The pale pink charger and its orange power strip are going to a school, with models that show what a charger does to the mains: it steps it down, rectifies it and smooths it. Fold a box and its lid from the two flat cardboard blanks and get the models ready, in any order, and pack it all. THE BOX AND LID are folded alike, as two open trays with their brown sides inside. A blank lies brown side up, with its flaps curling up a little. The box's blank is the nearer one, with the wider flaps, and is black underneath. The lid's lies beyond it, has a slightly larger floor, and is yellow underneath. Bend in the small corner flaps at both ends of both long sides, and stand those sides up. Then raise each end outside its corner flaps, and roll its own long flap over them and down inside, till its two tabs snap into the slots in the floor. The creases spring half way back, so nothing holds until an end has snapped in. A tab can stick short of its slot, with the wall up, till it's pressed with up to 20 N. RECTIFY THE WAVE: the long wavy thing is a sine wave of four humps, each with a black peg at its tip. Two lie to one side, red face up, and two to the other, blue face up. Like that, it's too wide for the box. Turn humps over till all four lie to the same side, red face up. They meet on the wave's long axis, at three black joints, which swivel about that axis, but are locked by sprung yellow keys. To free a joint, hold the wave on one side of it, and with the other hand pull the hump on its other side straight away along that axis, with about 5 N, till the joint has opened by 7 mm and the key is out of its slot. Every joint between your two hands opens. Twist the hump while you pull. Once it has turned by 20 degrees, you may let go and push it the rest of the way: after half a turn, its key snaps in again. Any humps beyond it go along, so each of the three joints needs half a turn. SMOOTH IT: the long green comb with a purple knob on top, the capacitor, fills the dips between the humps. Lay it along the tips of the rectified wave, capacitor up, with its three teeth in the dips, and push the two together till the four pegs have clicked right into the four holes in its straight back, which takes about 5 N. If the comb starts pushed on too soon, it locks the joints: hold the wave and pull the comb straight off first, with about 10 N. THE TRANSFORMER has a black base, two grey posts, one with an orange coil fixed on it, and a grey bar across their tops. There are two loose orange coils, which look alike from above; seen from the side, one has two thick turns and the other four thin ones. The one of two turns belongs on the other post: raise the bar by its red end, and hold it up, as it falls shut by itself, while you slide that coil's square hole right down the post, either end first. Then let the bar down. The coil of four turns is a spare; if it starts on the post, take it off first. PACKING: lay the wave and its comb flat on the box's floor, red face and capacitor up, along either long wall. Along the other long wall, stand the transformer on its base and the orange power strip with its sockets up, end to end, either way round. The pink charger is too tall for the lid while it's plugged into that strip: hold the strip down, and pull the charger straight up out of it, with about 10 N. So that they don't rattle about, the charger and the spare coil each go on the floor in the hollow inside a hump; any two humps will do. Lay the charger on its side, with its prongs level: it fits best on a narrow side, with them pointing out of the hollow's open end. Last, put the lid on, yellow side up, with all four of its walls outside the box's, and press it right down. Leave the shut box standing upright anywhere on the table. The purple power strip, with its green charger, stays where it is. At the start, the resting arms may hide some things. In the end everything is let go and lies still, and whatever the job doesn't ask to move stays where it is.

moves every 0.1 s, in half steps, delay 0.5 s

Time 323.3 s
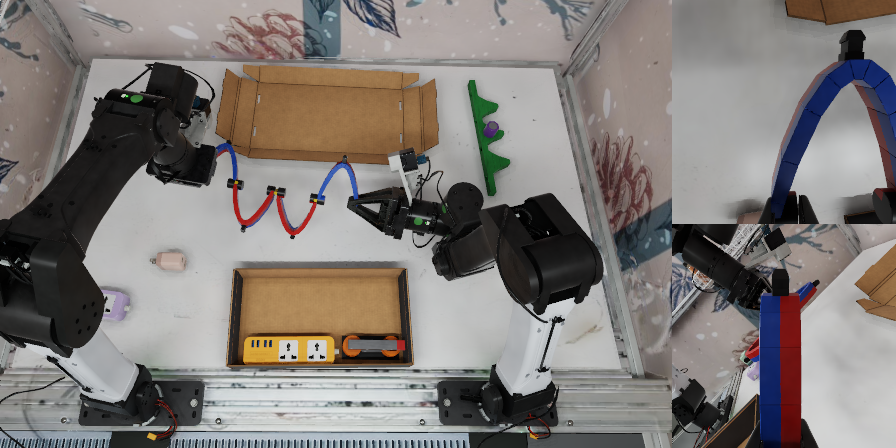C568 R505685337402498519511576564018 L440686349504598518598499481013

R497510495449498507490 L514496502
R498508493455496507490 L514496502
R498508493457496506490 L514496502
R498506491483496502490 L512496501
R500506494507498498490 L504498501
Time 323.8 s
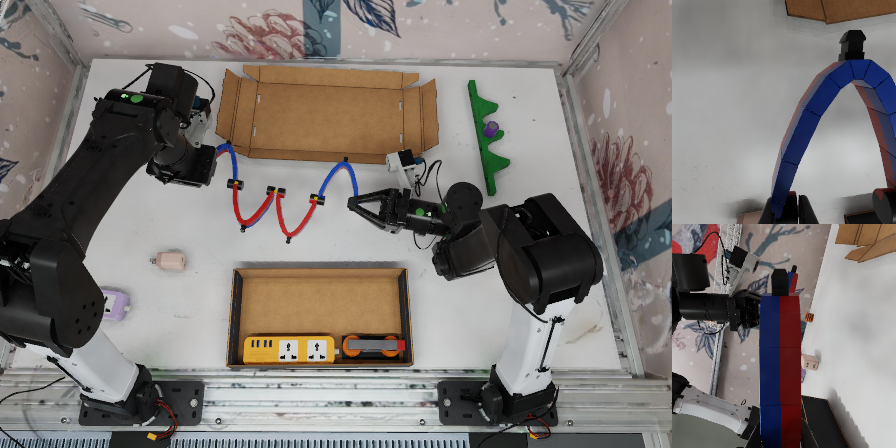C568 R505685337402499519502598519018 L440686349504598518598499481013

R500506494512498495490
R500506494512498495490 L502496500
R500506492509498496490 L502496500
R500506492507498498490 L504496501
R500504492505498497490 L504496501
